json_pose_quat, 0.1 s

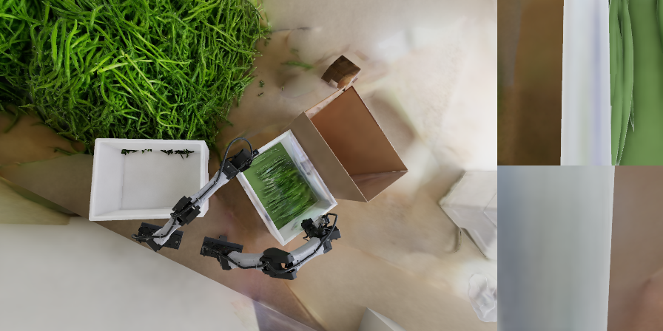R 263 -597 213, 17 -7 -98, -67 -74 -6, 22. L 532 -160 223, 41 -35 -84, -67 -74 -2, 22. Camera 362 -82 1232, 14 -10 -99, 25 -96 13
{"right": {"position": [0.263, -0.597, 0.213], "rotation": [0.002, 0.929, -0.358, 0.093], "gripper": 0.022}, "left": {"position": [0.532, -0.160, 0.223], "rotation": [0.091, 0.894, -0.348, 0.267], "gripper": 0.022}}

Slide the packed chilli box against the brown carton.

{"right": {"position": [0.294, -0.608, 0.199], "rotation": [0.012, 0.932, -0.344, 0.111], "gripper": 0.000}, "left": {"position": [0.548, -0.160, 0.232], "rotation": [0.095, 0.892, -0.325, 0.301], "gripper": 0.000}}
